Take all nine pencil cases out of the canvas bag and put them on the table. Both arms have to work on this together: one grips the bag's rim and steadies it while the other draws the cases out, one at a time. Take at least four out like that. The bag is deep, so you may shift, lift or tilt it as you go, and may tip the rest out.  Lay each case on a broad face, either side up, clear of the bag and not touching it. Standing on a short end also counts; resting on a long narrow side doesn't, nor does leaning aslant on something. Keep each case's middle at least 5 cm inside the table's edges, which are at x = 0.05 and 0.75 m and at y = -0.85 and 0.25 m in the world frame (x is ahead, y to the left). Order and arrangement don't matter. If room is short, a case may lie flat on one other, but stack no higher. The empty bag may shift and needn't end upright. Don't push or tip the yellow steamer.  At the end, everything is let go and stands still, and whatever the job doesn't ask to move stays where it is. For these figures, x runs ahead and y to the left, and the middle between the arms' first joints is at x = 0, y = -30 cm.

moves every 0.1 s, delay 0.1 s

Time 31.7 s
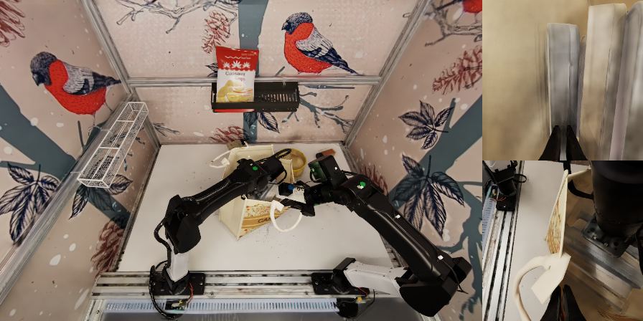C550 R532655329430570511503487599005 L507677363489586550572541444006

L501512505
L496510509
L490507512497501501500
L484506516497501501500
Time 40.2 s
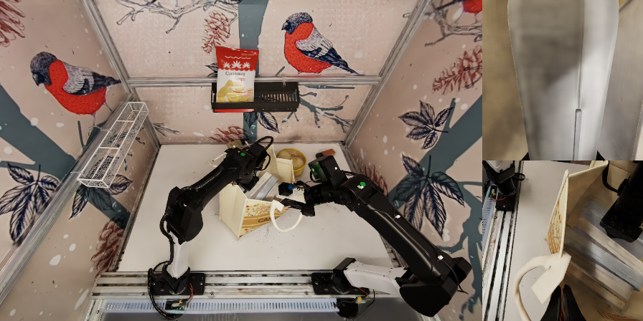C550 R533655329430570511503487599005 L503684370500596529574519436026

L499494503
L499495503
L499497503
L499498503
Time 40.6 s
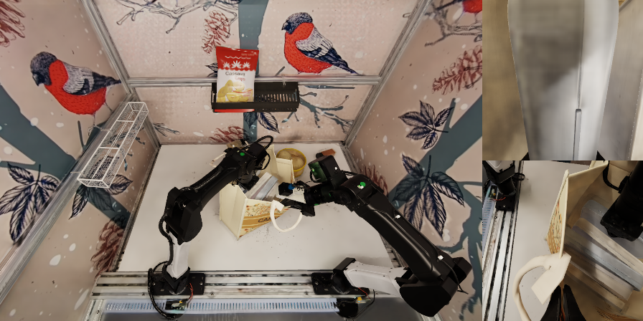C550 R533655329430570511503487599005 L502683370501595530574520436026

L499498503
L499498503
L499498503
L499498503
L499498503
L499498503
L500498503
L500498502
L501498502
L507495497500502496500
L514491491499505492500
L522485487497507486500
L529482485495509481500
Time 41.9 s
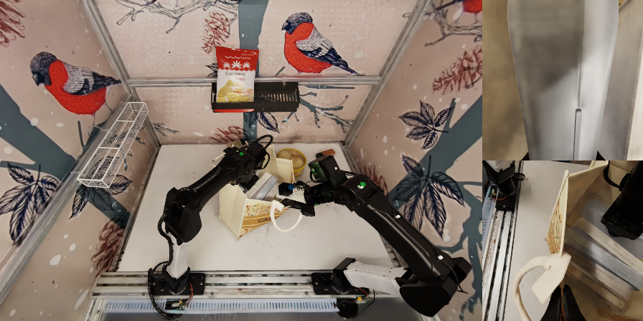C550 R533655329430570511503487599005 L503682370502595530574519435026

L528482487495504478500
L526483491495499477500
L524484491496491478500
L521488490496484480500
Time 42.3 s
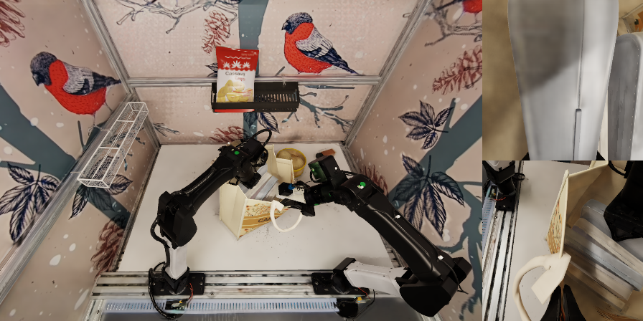C550 R533655329430570511503487599005 L509675367521594528574504432026

L520486488495479484500
L521482488493477485500
L524471485494478485500
L527460481495479483500
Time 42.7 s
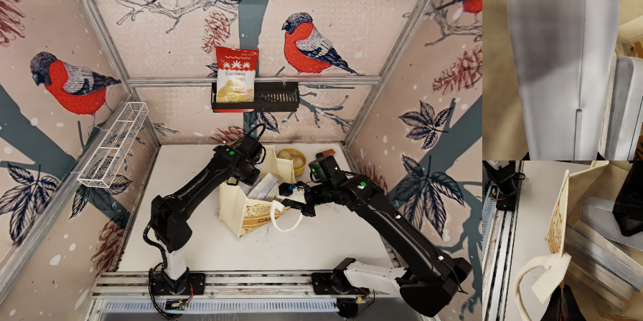C550 R533655329430570511503487599005 L508668367524591535585498448026

L524458480497483484500
R499500502 L518460481498484485500
R499500502 L517462482501487485500
R499500502 L514459486504489485500
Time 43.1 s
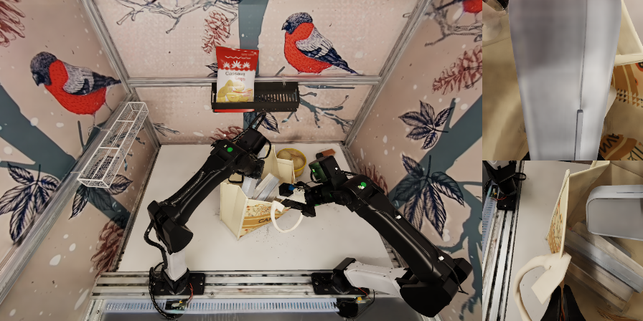C550 R533655329430571511503488599005 L513653364529585543592488462026

R499500502 L507456495509489486500
R499500502 L504452502512489486500
R499500502 L500452510514490484500
R499500502 L498451519515490481500
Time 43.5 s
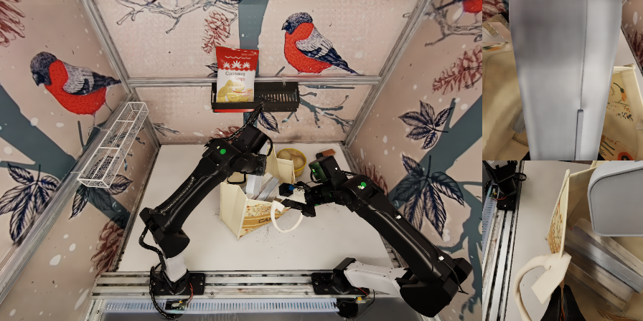C550 R533655329430571511503488599005 L514640361536577553592479468026

R499500502 L485452531514489480500
R499500502 L473453540512488481500
R499500502 L470463541509488484500
R499500502 L476469535507491486500
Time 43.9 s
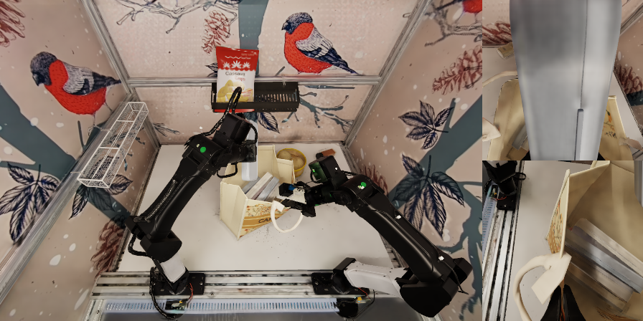C550 R533655329430571511503488599005 L505626369539564567592468477026

L482472528506494486500
L492479520504498488500
L491480521504497488500
L486481525505496488500
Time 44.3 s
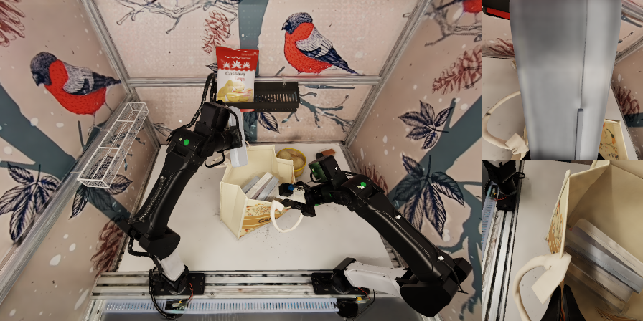C550 R533655329430570511503487599005 L495619377537558573591462484026

L481480530505494487500
L488484526505496489500
L488484526505496489500
L487488530504496489500
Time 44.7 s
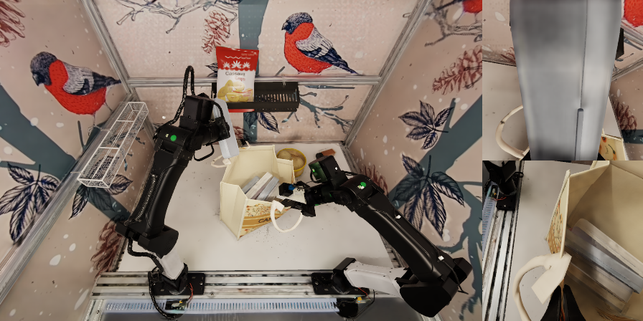C550 R533655329430570511503487599005 L486615382534553578589456491026

L481490534504495488500
L486493532503496490500
L488502533502496490500
L488508536501497490500
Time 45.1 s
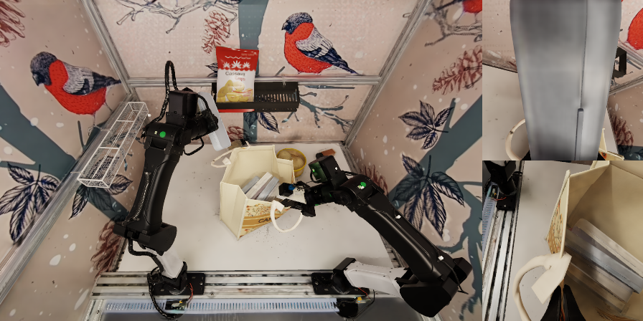C550 R533655329430570511503487599005 L476611388530549582587450498026

L483512539501495490500
L488512535501496492500
L491520536500496492500
L492527537500496491500
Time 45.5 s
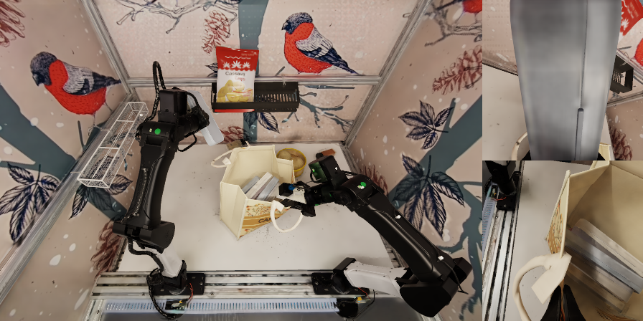C550 R533655329430570511503487599005 L466612394526547584583444506026

L488533540499494490500
L491521532501496491500
L491513530504495491500
L491516532505494491500
